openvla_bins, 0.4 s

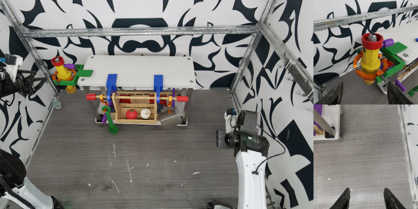R 275 135 757, 3 10 100, 100 5 -3, 53. L -477 -112 746, 54 -45 71, 83 43 -35, 67. Camera 889, -1 -63 -77

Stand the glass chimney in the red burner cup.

128 128 128 128 128 128 146 112 152 160 135 106 101 182
